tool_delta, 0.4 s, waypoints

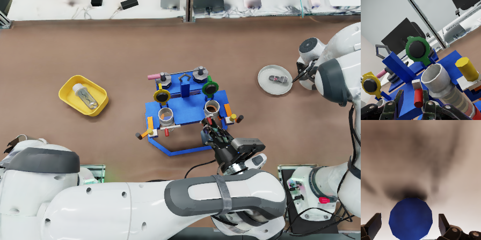R 762 901 556, 70 71 0, 1 -1 100, 84. L 82 620 205, -37 25 90, 76 63 13, 30. Camera 934, -2 94 33, 100 2 0

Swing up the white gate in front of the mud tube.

R500502501500500500501 L486478502501500498500
